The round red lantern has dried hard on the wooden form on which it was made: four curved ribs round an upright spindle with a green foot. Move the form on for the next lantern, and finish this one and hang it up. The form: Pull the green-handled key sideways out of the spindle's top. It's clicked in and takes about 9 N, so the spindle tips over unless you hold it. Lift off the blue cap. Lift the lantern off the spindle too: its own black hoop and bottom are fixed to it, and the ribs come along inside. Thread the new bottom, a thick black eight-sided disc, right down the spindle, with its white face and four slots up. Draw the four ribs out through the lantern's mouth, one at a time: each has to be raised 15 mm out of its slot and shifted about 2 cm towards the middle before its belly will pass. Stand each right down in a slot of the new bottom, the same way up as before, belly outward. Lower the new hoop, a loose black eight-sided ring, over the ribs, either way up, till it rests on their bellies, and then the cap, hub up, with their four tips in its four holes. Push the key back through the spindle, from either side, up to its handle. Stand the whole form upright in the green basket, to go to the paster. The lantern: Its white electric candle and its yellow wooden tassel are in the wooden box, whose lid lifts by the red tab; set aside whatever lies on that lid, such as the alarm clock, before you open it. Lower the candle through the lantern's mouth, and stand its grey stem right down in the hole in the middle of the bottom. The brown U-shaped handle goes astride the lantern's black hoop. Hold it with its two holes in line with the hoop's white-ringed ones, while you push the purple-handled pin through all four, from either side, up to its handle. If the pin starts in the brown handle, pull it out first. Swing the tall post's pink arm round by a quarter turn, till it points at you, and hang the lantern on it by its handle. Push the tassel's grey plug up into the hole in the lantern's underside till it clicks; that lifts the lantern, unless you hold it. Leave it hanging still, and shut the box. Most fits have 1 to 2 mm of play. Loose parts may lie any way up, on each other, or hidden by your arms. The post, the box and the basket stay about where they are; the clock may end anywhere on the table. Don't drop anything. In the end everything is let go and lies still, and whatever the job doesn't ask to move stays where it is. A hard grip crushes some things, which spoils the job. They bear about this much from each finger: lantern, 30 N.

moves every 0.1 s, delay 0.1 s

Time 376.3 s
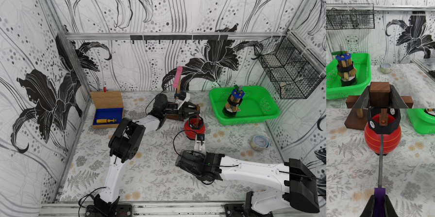C551 R540696346507568573600500491016 L545672389599495491491502400025

R502502499499497501490 L502517499497497502490
R502503498498496501490 L502517499497497502490
R502503499498496501490 L502517500497497503490
R503504499498497501490 L503517500496497503490
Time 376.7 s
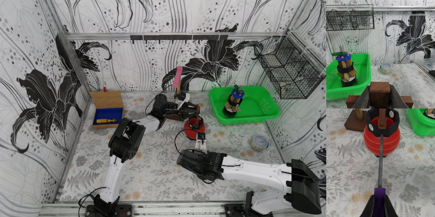C551 R540696347506568573600500492016 L545672389599494491491503400025

R501504499498497501490 L503518500496497503490
R500505499497497501490 L503518500496497503490
R500505500497497502490 L502517500496497503490
R500505500497497502490 L502514501497497503490
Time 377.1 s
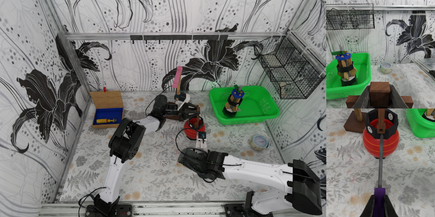C551 R541696348506568573600500492016 L545676388600496494494500400025

R500504501498498502490 L500502501
R499502500 L500496499
R499502499 L500494497
R499502499 L500494497
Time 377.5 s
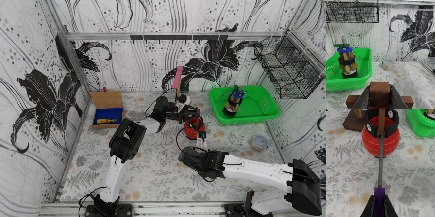C551 R541696348506569573600499492016 L545678389600498496496499400025

R499502499 L500494497
R499502499 L500494498
R499502499 L500494498
R499502499 L500494498
R498502499 L500495498
